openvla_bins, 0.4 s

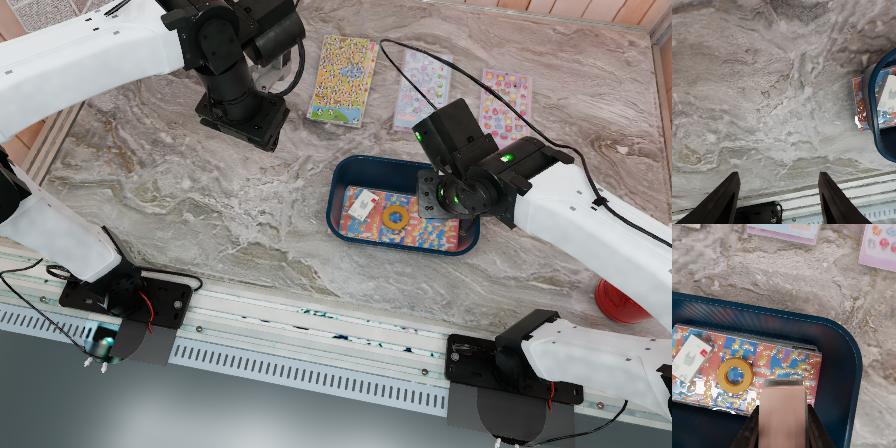R 162 -42 705, 1 -1 100, 100 -2 -1, 30. L -118 -127 676, 6 29 96, 90 40 -17, 57. Camera 725, 0 -42 -91

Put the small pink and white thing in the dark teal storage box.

128 143 163 129 128 126 69 128 127 127 128 128 128 163
